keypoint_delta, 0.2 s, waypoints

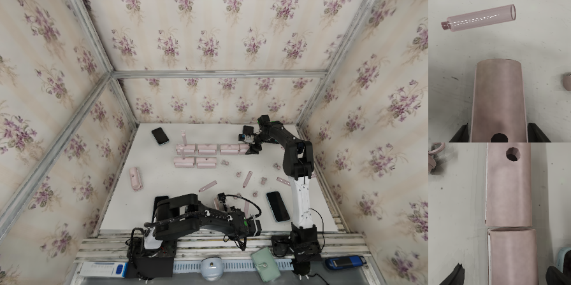R 202 826 640, -50 86 13, 0 -15 99, 75. L 44 836 276, -21 72 66, 96 0 29, 53. Camera 875, 1 77 63, 100 -1 0

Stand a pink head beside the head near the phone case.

R499505501500499496500502497 L501500502496498500504498502
